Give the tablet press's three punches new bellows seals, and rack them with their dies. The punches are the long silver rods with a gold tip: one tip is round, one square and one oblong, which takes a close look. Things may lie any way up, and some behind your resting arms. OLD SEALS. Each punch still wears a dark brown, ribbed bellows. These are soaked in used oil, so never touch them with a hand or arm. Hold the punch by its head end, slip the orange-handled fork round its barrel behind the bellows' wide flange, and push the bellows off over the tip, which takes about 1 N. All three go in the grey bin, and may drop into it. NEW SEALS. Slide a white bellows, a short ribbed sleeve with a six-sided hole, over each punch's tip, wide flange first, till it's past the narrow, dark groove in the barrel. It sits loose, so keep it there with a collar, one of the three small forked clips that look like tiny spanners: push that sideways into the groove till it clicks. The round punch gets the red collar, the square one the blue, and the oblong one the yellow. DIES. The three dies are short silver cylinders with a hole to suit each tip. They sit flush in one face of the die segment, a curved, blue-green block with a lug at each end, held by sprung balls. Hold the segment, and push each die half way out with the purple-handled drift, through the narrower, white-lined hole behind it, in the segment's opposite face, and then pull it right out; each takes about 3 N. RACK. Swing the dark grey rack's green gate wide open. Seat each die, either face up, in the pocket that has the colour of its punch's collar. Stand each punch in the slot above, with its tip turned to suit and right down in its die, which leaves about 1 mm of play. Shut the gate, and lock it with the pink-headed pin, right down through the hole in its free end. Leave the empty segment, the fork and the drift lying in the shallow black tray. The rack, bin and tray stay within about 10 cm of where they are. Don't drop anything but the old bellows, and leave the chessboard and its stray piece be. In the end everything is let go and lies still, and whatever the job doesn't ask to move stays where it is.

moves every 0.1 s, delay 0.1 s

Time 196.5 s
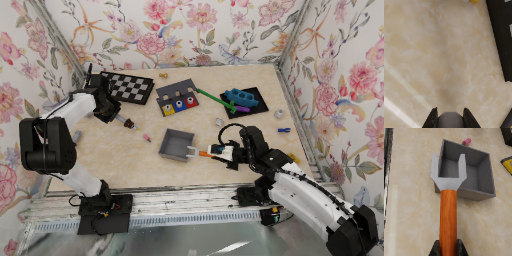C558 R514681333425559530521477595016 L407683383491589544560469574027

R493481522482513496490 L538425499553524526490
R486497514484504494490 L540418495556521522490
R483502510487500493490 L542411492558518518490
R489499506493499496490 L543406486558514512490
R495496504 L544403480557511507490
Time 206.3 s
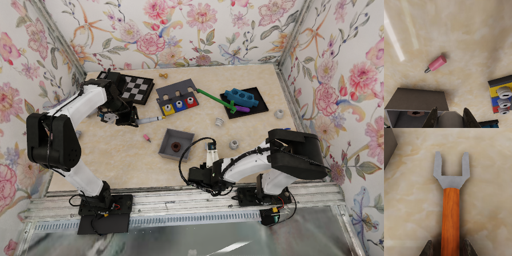C558 R513706331496576565600503504031 L434682369528596508498492600027

R501474493503496518500 L499502492494499500490
R499474495505495519500 L499501494496500500490
R497474497506494519500 L499500497
R502475518510503514500
R507477540514511509500
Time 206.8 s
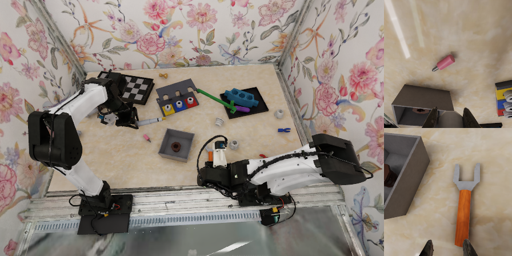C558 R511695329471569566595530510031 L434682366528596503497498600027

R516483563516521499513
R522487575517526493513
R522487580516526489516
R517481582517525490509
R515478579516523492513
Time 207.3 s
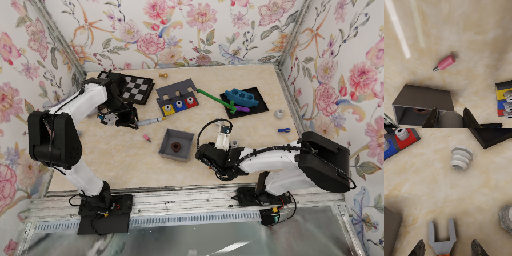C558 R519695349495563578596524488047 L434682366528596503497498600027

R517482575514521492509
R517496558508517491505
R516507544504513490500
R509505525503507493500
R505499513503504496500
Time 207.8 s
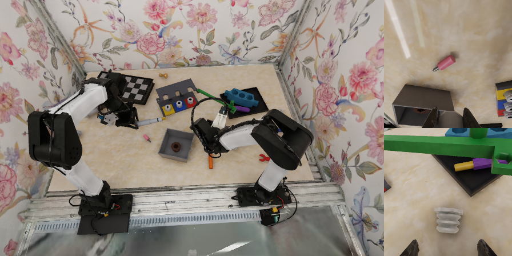C558 R524695375524555580592514463060 L434682366528596503497498600027

R503491507505502499500
R503489507505502499500
R503490506505502499500
R503491506504502499500
R503492505504502500500
